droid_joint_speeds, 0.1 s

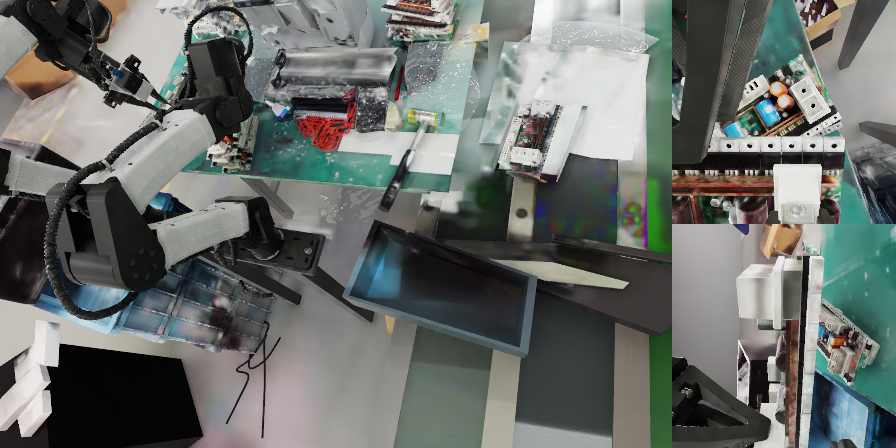R joints 6 54 27 -10 -61 48, 221 14 191, 31 91 -29, 6 -32 -94, 42. L joints 0 74 69 -85 27 110, 196 78 195, -1 -45 -89, -94 31 -15, 15. Camera -169 -576 668, 31 39 -87, 26 -91 -32

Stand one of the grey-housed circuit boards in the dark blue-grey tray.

[0.16, 0.09, -0.05, 0.25, 0.10, 0.15, 0.56, 0.00, 0.00, 0.00, 0.00, 0.00, 0.00, 1.00]
